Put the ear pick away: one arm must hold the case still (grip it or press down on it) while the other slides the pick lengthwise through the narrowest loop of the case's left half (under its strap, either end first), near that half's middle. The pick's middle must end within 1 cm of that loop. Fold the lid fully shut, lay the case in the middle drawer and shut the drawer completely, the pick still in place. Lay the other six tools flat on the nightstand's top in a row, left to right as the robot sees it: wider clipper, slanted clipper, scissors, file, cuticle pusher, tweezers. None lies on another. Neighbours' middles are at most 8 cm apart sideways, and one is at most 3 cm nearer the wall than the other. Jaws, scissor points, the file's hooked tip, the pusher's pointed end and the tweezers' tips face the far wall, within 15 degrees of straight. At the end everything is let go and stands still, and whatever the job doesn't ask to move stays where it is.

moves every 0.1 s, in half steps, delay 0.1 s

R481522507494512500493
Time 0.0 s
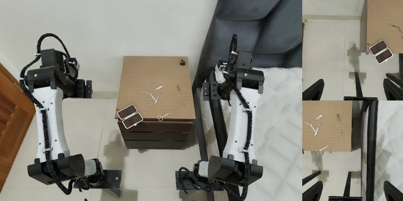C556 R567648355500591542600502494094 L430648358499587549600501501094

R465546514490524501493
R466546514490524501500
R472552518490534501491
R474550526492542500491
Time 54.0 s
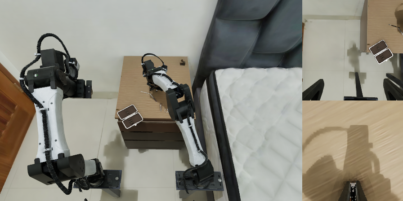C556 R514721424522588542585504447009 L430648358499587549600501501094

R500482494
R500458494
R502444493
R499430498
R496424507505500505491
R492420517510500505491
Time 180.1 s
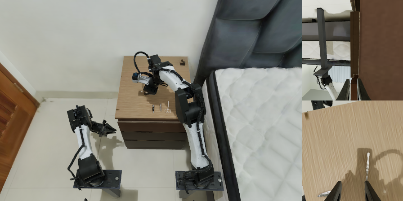C556 R495706402461591513531499595035 L445776373594532487514501599012

R497518534493504510500 L506468486481500491500
R498518528492504509500 L506468486481500491500
R500514515491504507500 L506468486481500491500
R498516509491504507500 L506468486481500491500
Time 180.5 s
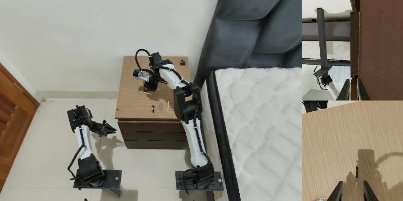C556 R495708409459590515533500594031 L445776373594532487513501599012

R499518502491502507500 L506468486481500491500
R499520502493502506500 L506468486481500491500
R502522506493502506500 L506468486479500492500
R500522508495502505500 L506468486479500492500
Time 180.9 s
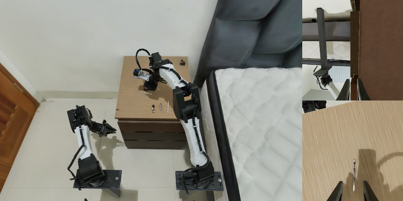C556 R495710411458590514534501594031 L445776373594532487513501599012

R499522511495502505500 L506468486481500491500
R498518509497502505500 L506468486481500491500
R498510507498502507500 L506468486479500492500
R497506505498502507500 L506468486479500492500
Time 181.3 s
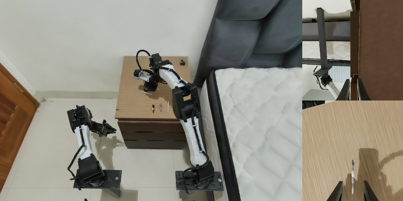C556 R495712411458590513535502594031 L445776373594532487513501599012

R497504505498500507500 L506470486481500491500
R497504505500500506500 L506470486479500492500
R497504505500500506500 L506470484479500492500
R499504504 L506470484479500492500
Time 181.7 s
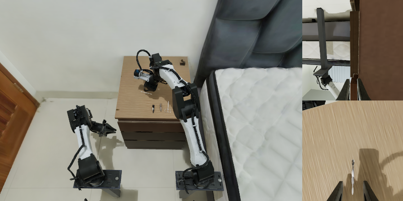C556 R495712412457590513535503594031 L445776373594532487513501599012

R499506502 L506470484479500492500
R498508501 L506470486479500492500
R498506499 L506472486481500491500
R499504498 L506472484481500491500
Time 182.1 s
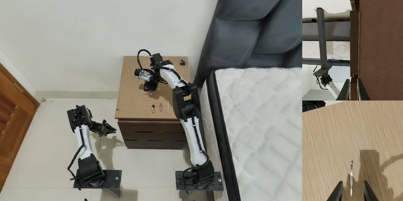C556 R495712412456589513535503594031 L445776373594532487513501599012

R501504498 L506472484481500491500
R501504496 L506472484481500491500
R501504498 L508472483481500491500
R501504496 L506472484481500491500
R500518494 L506472484481500491500
R500532494497500497500 L506472486481500491500
R499526496 L506472486481500491500
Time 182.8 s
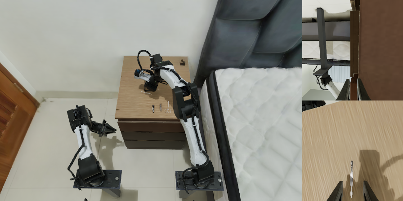C556 R495714412456589513535504594031 L445776373594532487513501599012

R498520501 L506472486481500491500
R498520501 L506472486481500491500
R498522499 L506472486481500491500
R498516501 L506472486481500491500
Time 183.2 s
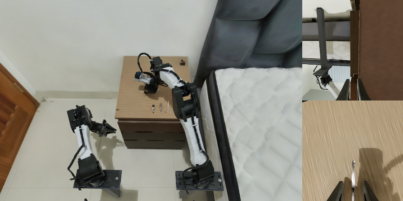C556 R495718411456589512535505593031 L445776373594532487513501599012

R497514503 L506470486481500491500
R499516502 L506470486481500491500
R498518501 L506470486481500491500
R498520499 L506472486481500491500
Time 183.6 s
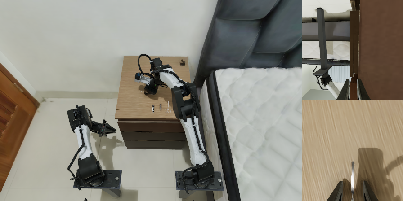C556 R495720412456589512535505594031 L445776373594532487513501599012

R498516499 L506472486481500491500
R498510501 L508470483479500492500
R499510498 L507472481478500490500
R501510498 L509472481478500490500
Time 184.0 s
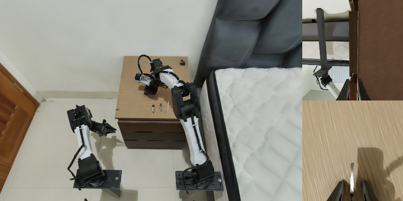C556 R495721412455589513535504594031 L444776374594532487513501599012

R501510498 L509472481478500490500
R501510496 L509472481478500490500
R501510496 L509472481478500490500
R501510498 L509472481478500490500
R503510497 L509470481478500490500
R503510497 L509470481478500490500
R505508496 L509472481478500490500
R505508496 L509470481478500490500
R506508498 L509470481478500490500
R503508497498502499469 L509470481476500490500
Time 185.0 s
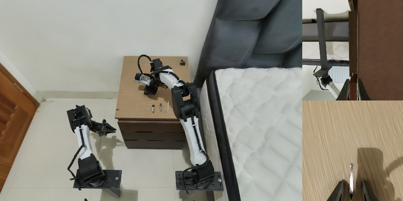C556 R495721412455588513535504594031 L444776374594532487513500599012

R503508497498502499469 L509470481476500490500
R505508495495500497488 L509470481476500490500
R505508496 L509470481476500490500
R505508495 L509470481476500490500
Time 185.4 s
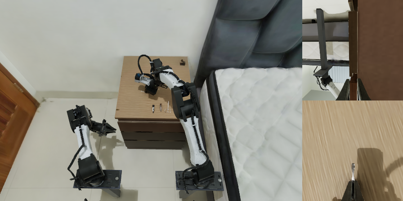C556 R495721412455588514535504593004 L444776374594532487513500599012

R503506497 L509470481476500490500
R503482497 L509470481476500490500
R503458497 L509470481476500490500
R503444497 L509470481478500490500
R501432498 L509470481478500490500
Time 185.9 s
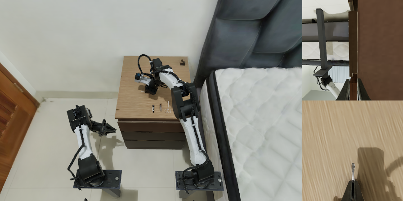C556 R495721412456589512536505593004 L444776374594532487513500599012

R498424501 L509470481478500490500
R491418507508498506497 L508470483479500492500
R490424509510498507497 L508470483479500492500
R489430512511498509497 L506470486479500492500
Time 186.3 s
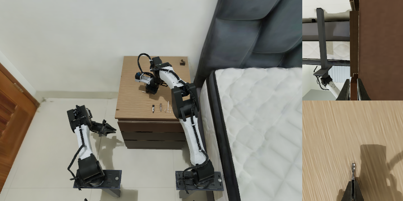C556 R497719410460591508537508593004 L445776373594532487513501599012

R487432514513498509497 L505470490481500491500
R486430516513498511497 L505470490481500493500
R502418508515488510497 L505470490481500493500
R519404501513478511497 L505470488481500491500
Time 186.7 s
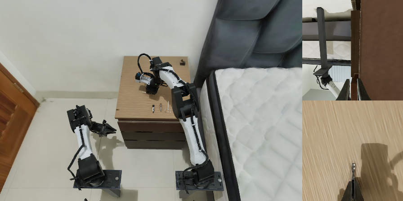C556 R497719410460592507536509593004 L445776373594531487513501599012

R537406485513464511497 L505470488481500491500
R554406476514454513497 L505470488481500491500
R565422465513448515497 L506470486481500491500
R563424457511446516497 L508470483479500492500
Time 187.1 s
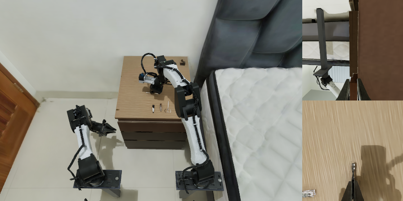C556 R505717408461592501524509597004 L444776373594532487513500599012

R535424463511456518497 L508470483479500492500
R525430464511462518497 L508470483479500492500
R517436466511466518497 L508470483479500492500
R518442468511470516497 L508470483479500492500
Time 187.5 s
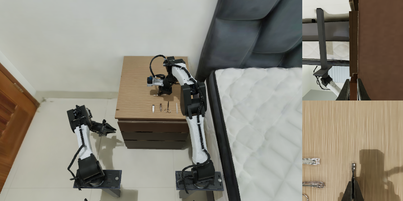C556 R515718404460591493506510599004 L444776373594532487513501599012

R513440473513476515497 L508470483479500492500
R510436483513482515497 L508470483481502491500
R503434489513488515497 L506470486481502491500
R496436495515492515497 L507470488483502490500
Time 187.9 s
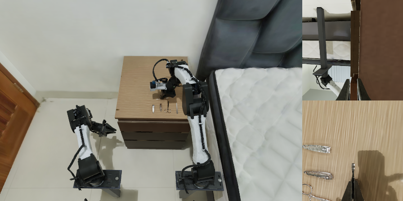C556 R519720400460591488496511599004 L445776373594532487513502599012

R494440493513494515497 L507470488483502490500
R494444500513496515497 L506470486481500491500
R496448507515496515497 L506470484481500491500
R496452507516496514497 L507470481478500490500
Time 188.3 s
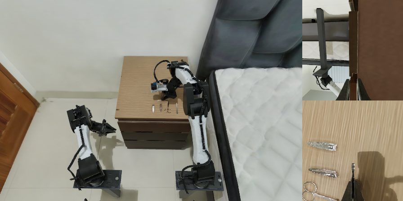C556 R520720398459590486493512599004 L444776374594532487513501599012

R496452507516498512497 L509470481478502490500
R496452507515498510497 L509470481478502490500
R495450510513498509497 L507470481478500490500
R495450510513498509497 L508470479478500490500
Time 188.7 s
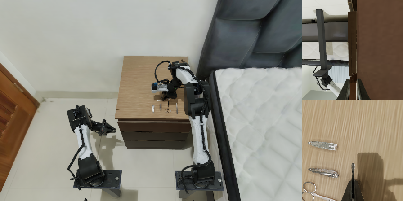C556 R520721398458590487493511599004 L444775374594533488513500599012

R495450510513498509497 L508470479476500490500
R495450510513498509497 L510470478476500490500
R495452510513498509497 L510470478476500490500
R495456510511498509497 L508470479476500490500
R493466506509500508497 L509470481478500490500
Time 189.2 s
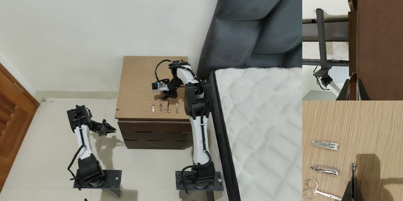C556 R520718398457590490492508599004 L444776374594532487513500599012

R492484502 L508470483478500490500
R496500499 L508470483478500490500
R498506499 L508470483478500490500
R498508499 L508470483478500490500
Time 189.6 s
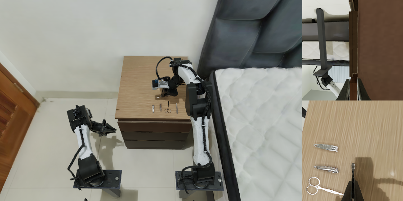C556 R519714399454589493492504600004 L444776373594532487513501599012

R499508498 L508468483479500492500
R499506498 L506468486479500492500
R499506498 L506466486479500492500
R500504500 L505466488481500491500
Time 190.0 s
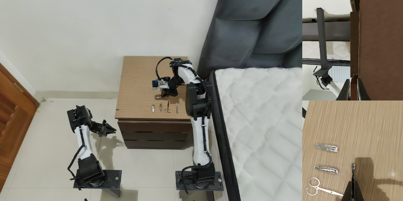C556 R519714399454588493492504600003 L445776373594532487513501599012

R500504500 L505466488481500491500
R500504500 L506466486481500491500
R500504500 L507466488479500492500
R500522500 L506466486479500492500
R498540501 L504466486479500492500
R500546500 L504466486481500491500
R500546500 L506466486481500491500
R499544502 L506468486479500492500
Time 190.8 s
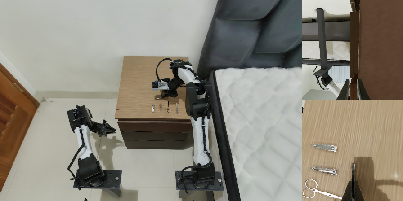C556 R519716399454588493492503600003 L445776373594532487513501599012

R500546500 L506468486481500491500
R499542498 L505466488481500491500
R501538496493500498497 L505466488481500491500
R501534496493500498519 L505466488481500491500
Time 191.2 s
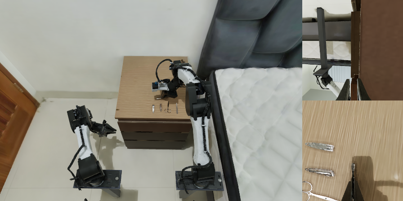C556 R519718400454588495492502600003 L445776373594532487513501599012

R501532496493500498519 L505468488481500491500
R501530496493500498514 L505468488481500491500
R501530496493500498500 L505468488481500491500
R501526496 L505468488481500491500
